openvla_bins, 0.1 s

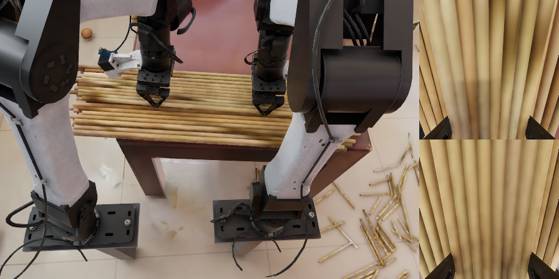R 126 -95 682, 5 51 86, -5 86 -50, 73. L -118 -113 677, -11 50 86, 5 -86 50, 73. Camera 608, 4 -46 -89

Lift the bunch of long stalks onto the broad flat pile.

128 129 129 128 128 128 180 128 128 129 128 128 128 180
